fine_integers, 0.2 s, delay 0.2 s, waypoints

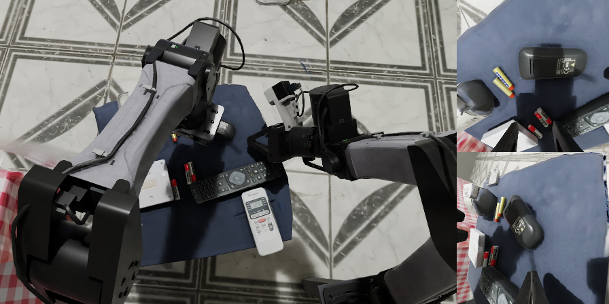R 337 -64 20, 37 74 -57, 31 -67 -67, 0. L 358 55 73, 6 4 -100, -49 -87 -6, 39. Camera 97 31 716, 31 -5 -95, -17 -98 0
33672,-6358,2043,-22337,-1662,-6023,0,35778,5464,7290,-29844,7837,-702,3929

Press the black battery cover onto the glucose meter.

35975,-6181,6722,-21255,-2714,-7872,0,35662,5548,7537,-29804,7825,-679,4024
